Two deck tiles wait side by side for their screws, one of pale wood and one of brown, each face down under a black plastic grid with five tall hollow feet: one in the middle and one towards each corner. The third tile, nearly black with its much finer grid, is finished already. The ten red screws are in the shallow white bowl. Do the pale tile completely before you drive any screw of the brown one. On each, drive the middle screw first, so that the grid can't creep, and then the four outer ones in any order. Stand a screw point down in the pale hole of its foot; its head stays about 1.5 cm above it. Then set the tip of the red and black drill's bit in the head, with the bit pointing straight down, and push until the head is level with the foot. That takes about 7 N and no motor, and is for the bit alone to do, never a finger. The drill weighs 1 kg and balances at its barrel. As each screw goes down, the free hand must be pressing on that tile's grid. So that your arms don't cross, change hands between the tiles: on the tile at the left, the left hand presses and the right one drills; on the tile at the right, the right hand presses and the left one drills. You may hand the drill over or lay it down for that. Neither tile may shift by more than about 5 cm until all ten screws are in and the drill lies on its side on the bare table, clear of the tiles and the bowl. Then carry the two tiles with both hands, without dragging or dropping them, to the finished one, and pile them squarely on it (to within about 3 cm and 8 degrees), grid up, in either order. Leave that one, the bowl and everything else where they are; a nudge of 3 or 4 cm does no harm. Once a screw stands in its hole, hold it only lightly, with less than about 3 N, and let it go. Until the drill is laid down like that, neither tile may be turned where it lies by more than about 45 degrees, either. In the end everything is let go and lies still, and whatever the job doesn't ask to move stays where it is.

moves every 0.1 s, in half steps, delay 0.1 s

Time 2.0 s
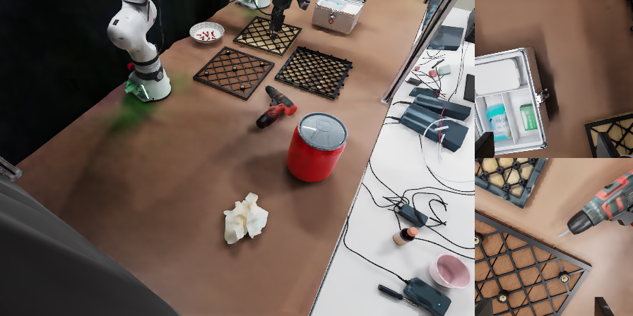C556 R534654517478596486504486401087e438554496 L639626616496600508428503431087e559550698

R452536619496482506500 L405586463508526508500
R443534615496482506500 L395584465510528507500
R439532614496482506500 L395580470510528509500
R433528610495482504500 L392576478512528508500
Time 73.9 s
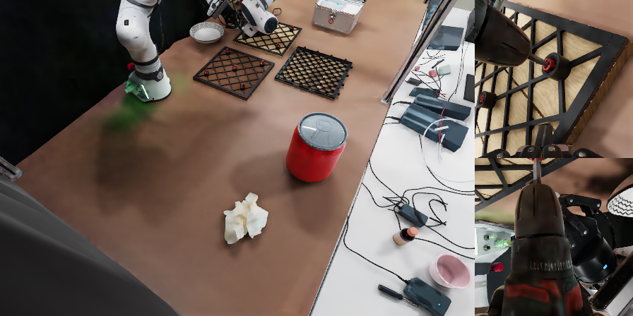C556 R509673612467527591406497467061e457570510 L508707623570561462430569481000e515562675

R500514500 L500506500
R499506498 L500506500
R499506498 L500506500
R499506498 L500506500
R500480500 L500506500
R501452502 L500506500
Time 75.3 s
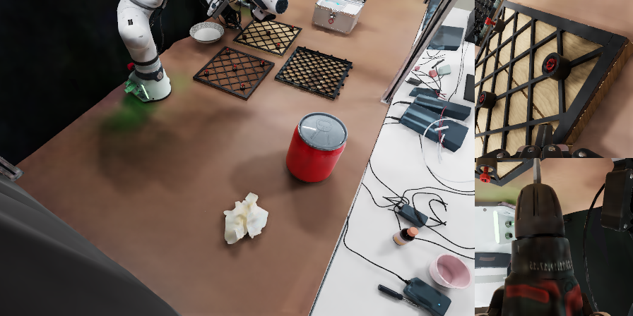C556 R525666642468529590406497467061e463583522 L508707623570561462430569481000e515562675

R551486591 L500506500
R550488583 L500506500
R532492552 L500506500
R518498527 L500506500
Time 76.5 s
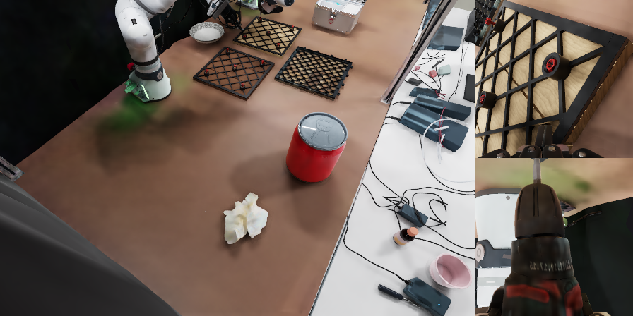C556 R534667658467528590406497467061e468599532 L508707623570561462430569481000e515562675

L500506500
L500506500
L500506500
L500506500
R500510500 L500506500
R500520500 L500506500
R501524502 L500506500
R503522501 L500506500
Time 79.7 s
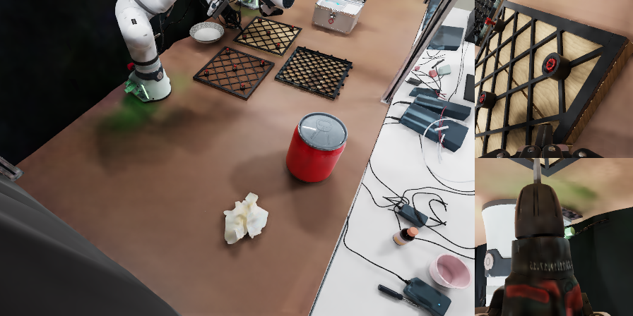C556 R541667655476531592403498475061e468599531 L508707623570561462430569481000e515562675

R596474449505524502490 L500506500
R594484456505524502490 L500506500
R597474462506524499490 L500506500
R601470457506524499490 L500506500
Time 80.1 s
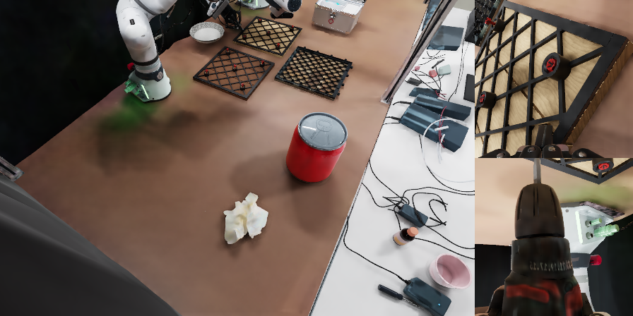C556 R561667644493530595400498493061e471600526 L508707623570561462430569481000e515562675

R601474456504524500490 L500506500
R592478461504522500490 L500506500
R586478467504522500490 L500506500
R554486483506516499490 L500506500
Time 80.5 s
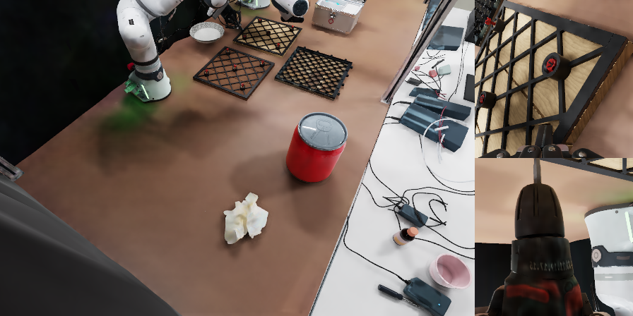C556 R580667634509531595401498510061e473604525 L508707623570561462430569481000e515562675

R528494494506510499490 L500506500
R504490505506502499490 L500506500
R504478505 L500506500
R503470503 L500506500
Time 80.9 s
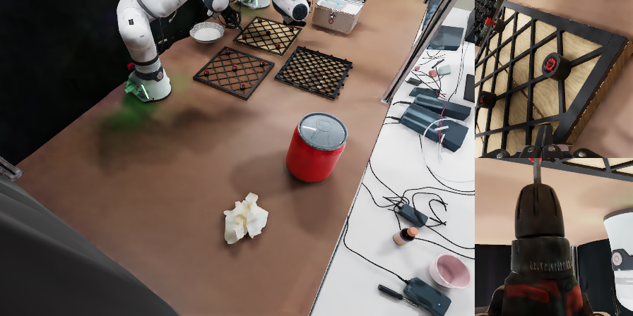C556 R583670633513530595401498514061e474607525 L508707623570561462430569481000e515562675

R503474503 L500506500
R502474504 L500506500
R502474504 L500506500
R501480502 L500506500
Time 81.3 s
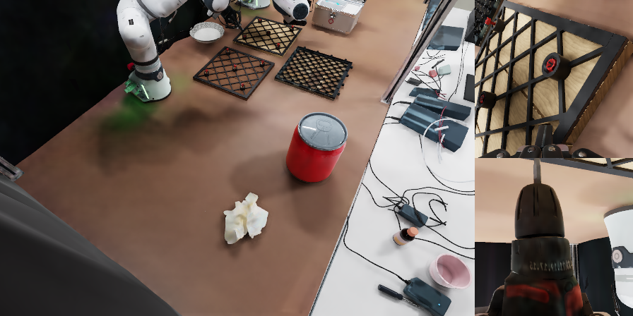C556 R584668633513528595401498514061e474607525 L508707623570561462430569481000e515562675

R500492500 L500506500
L500506500
R500496500 L500506500
R500496500 L500506500
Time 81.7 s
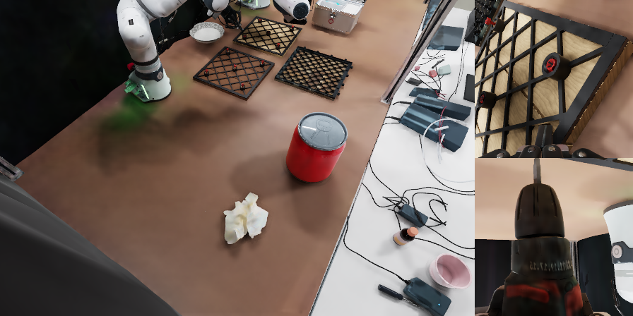C556 R584667633513528595401498514061e474606525 L508707623570561462430569481000e515562675

R500498500 L500506500
L500506500
L500506500
R500508500 L500506500
R500518500 L500506500
R500524500 L500506500
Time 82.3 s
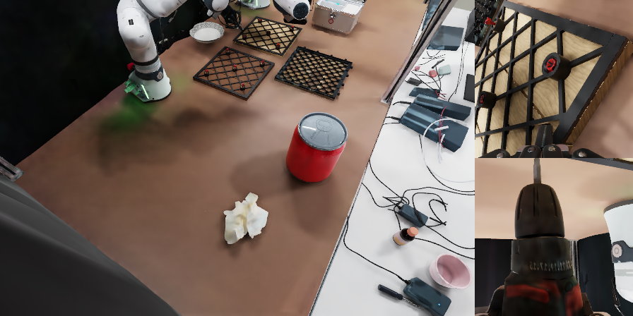C556 R583668633512528595401498514061e474607524 L508707623570561462430569481000e515562675

R500522500 L500506500
R501514502 L500506500
R499514503 L500506500
R499520503 L500506500
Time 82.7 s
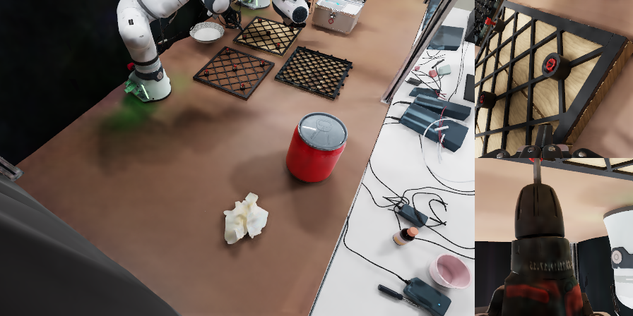C556 R583671633512527595401498514061e474609525 L508707623570561462430569481000e515562675

R498526501 L500506500
R500526500 L500506500
R500520500 L500506500
R500514500 L500506500
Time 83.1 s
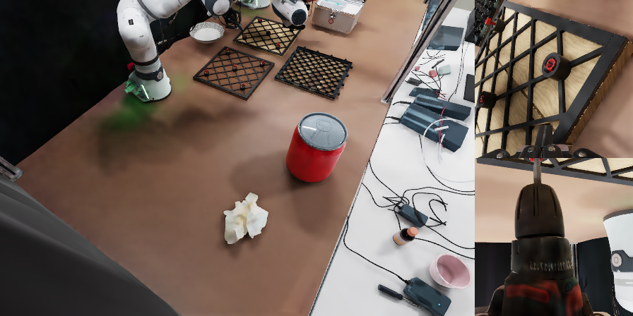C556 R583674633512527595401498514061e475610525 L508707623570561462430569481000e515562675

R500512500 L500506500
R500512500 L500506500
R500512500 L500506500
R500512500 L500506500
R500512500 L500506500
R500508500 L500506500
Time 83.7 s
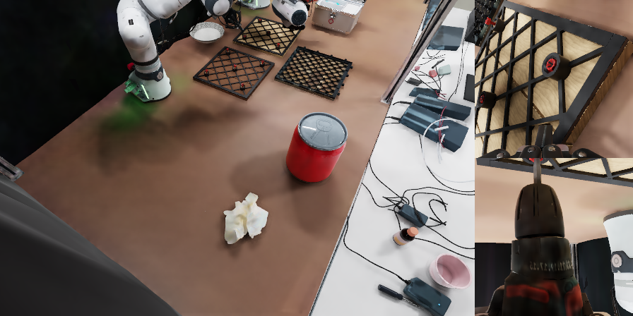C556 R583674633512527595401498514061e475610525 L508707623570561462430569481000e515562675

R500506500 L500506500
R500506500 L500506500
R500506500 L500506500
R500506500 L500506500
R500506500 L500506500
R499506498 L500506500
R498478496 L500506500
R498452495 L500506500
R480436465499496503490 L500506500
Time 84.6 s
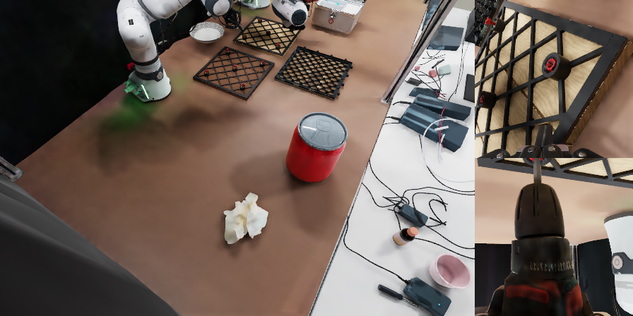C556 R583673633513529595401498514061e474607523 L508707623570561462430569481000e515562675

R464424437503494501490 L500506500
R448450407504492500490 L500506500
R443472401504492500490 L500506500
R440484408504492500490 L500506500
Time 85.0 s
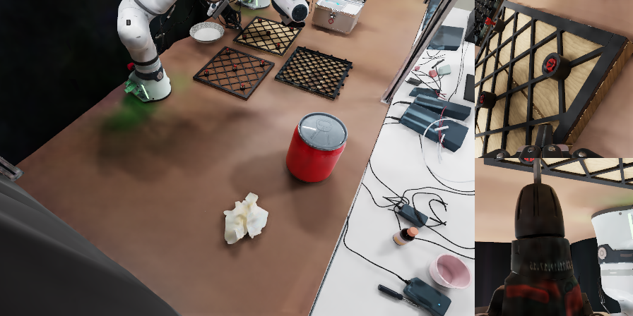C556 R575666617508530595400498510061e471591514 L508707623570561462430569481000e515562675

R442478412504492500490 L500506500
R443472411504492500490 L500506500
R444474407504492500490 L500506500
R447480414504492500490 L500506500
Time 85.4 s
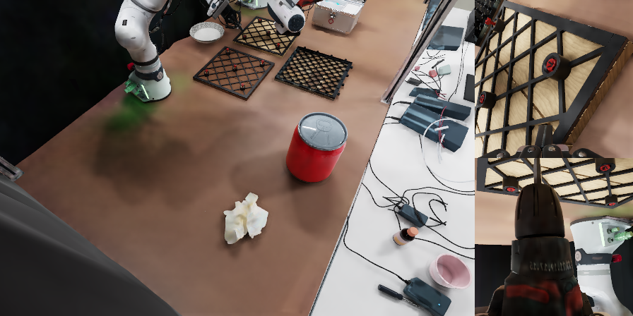C556 R564666598503530595400497504061e467581505 L508707623570561462430569481000e515562675

R451482423504492500490 L500506500
R469490455504494498490 L500506500
R484498479 L500506500
R494494501 L500506500
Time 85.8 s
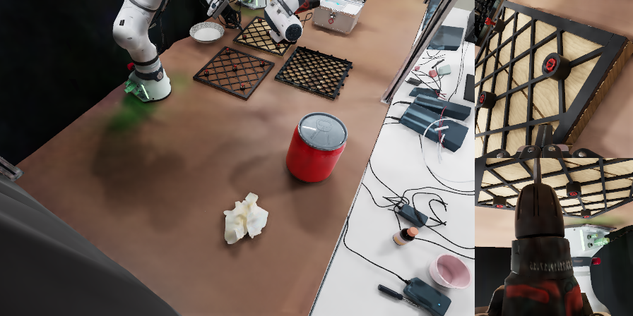C556 R558668587500530596400498501061e464576499 L508707623570561462430569481000e515562675

R497486503 L500506500
R501476502 L500506500
R501476502 L500506500
R501478502 L500506500
